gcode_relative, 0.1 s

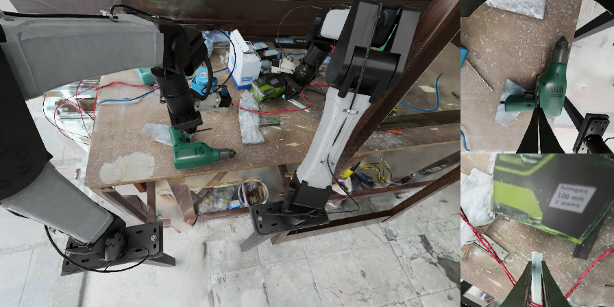R 389 -339 56, 6 13 -99, 59 -81 -7, 15. L 237 16 107, 0 -17 -99, -99 -13 3, 4. Camera -95 15 525, 50 -18 -85, -19 -98 9

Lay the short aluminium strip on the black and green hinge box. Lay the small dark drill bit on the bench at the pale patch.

T1 G91 G1 X3.4 Y2.3 Z3.7 A0.8 B0.1 C-4.1 S0.0
T2 G91 G1 X-2.0 Y9.7 Z0.2 A0.0 B-0.1 C3.9 S0.0
